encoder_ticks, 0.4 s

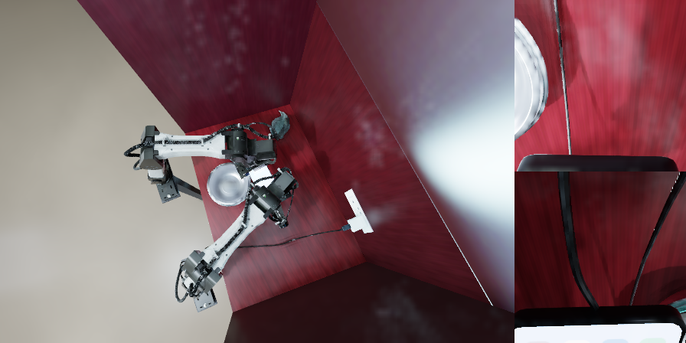R joints 25 117 108 -70 -4 112, 391 -32 145, 15 15 -98, -99 -6 -16, 93. L joints -20 110 102 -70 3 -113, 383 81 163, 18 -12 -97, 98 6 18, 76. Camera 309 -113 1025, 8 20 -98, 92 -38 0
2335,3376,3277,1255,1997,3318,93,1824,3296,3208,1253,2087,764,76

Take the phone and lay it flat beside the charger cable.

2334,3360,3253,1289,1978,3315,51,1825,3296,3208,1251,2087,768,35
